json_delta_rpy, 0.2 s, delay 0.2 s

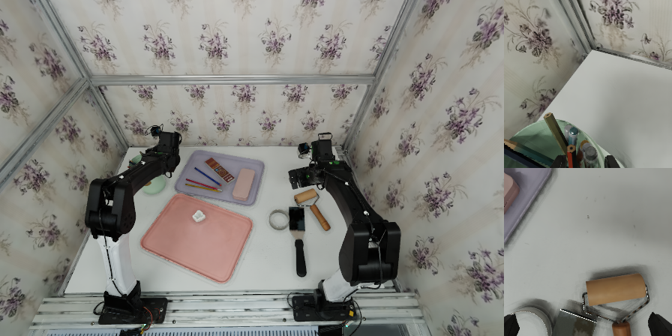R 404 -267 186, 55 14 -82, 25 -97 1, 84. L 543 339 175, 59 67 -44, 56 -74 -37, 22. Camera -138 -63 878, 65 -2 -76, -2 -100 1

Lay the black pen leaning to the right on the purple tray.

{"left": {"position": {"x": 0.0, "y": 0.0, "z": -0.3}, "rotation": {"roll": -0.2, "pitch": 0.1, "yaw": 0.0}}}
